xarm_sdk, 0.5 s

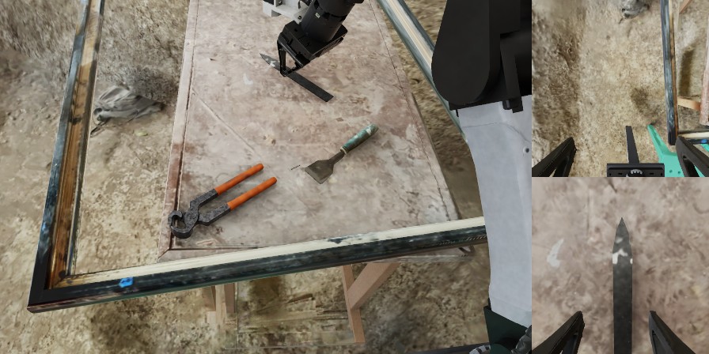R 528 -173 37, 23 22 -95, 63 -77 -3, 60. L 274 354 294, 44 0 -90, 1 -100 1, 93. Camera -16 -19 468, 56 -13 -82, -13 -99 6
right.set_servo_cartesian([528.3, -173.5, 36.8, -178.3, -18.8, 38.8])
right.set_gripper_position(547)
left.set_servo_cartesian([273.8, 354.4, 293.6, 179.3, -25.8, 1.0])
left.set_gripper_position(850)

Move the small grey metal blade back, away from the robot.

right.set_servo_cartesian([494.5, -191.4, 117.3, -179.6, -20.7, 39.7])
right.set_gripper_position(551)
left.set_servo_cartesian([273.8, 354.4, 293.8, 179.3, -25.8, 1.0])
